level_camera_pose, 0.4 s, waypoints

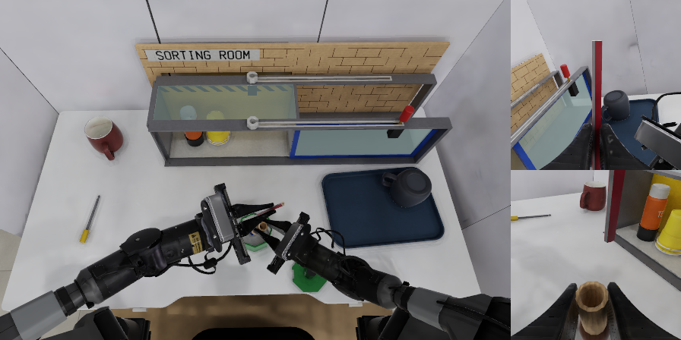R 21 715 213, -79 26 55, 55 -9 83, 20. L 25 567 201, 91 12 39, 34 29 -90, 6. Camera 868, 1 89 45, 100 -1 0
R505679303421526555555491583020 L506642300591512539534529410006

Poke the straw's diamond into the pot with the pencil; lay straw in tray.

R507664306424530558556485581007 L493658321566538565538557428000
